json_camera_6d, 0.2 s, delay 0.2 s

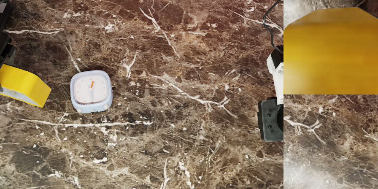R 233 36 611, -5 -2 100, 99 -9 5, 11. L -259 -31 624, 6 38 92, 33 -88 34, 40. Camera 754, 0 -31 -95
{"right": {"position": [0.233, 0.036, 0.611], "rotation": [-0.092, -0.996, -0.021, 0.994, -0.093, 0.052], "gripper": 0.011}, "left": {"position": [-0.259, -0.031, 0.624], "rotation": [-0.941, -0.286, 0.183, 0.333, -0.880, 0.338], "gripper": 0.040}}

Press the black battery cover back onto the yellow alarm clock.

{"right": {"position": [0.233, 0.036, 0.611], "rotation": [-0.092, -0.996, -0.021, 0.994, -0.093, 0.052], "gripper": 0.010}, "left": {"position": [-0.272, -0.025, 0.658], "rotation": [-0.961, -0.254, 0.108, 0.275, -0.857, 0.435], "gripper": 0.024}}
